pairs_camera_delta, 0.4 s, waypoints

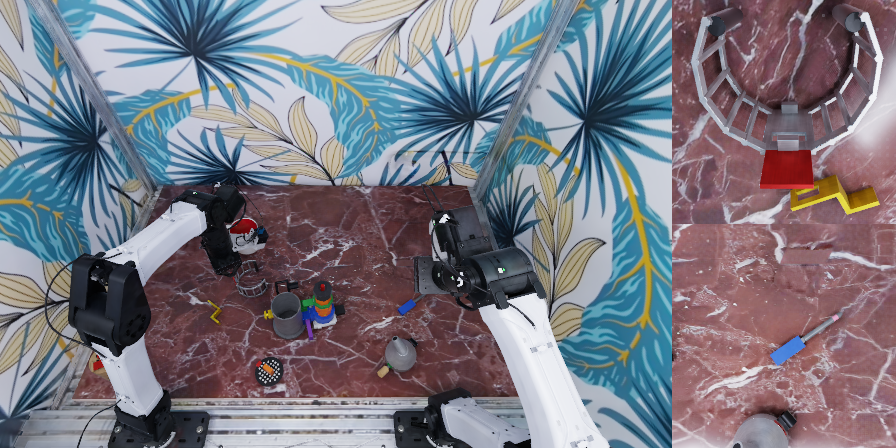R 193 102 680, -2 15 99, 100 -1 2, 60. L -277 111 878, -4 60 80, 50 71 -50, 42. Camera 883, 1 -62 -78

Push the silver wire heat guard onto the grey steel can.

R: position x=+0 y=+0 z=+0 rotation rx=+0.0 ry=+0.0 rz=+0.0 grip=+1 | L: position x=+3 y=+3 z=+0 rotation rx=-1.2 ry=+1.3 rz=-1.0 grip=+1
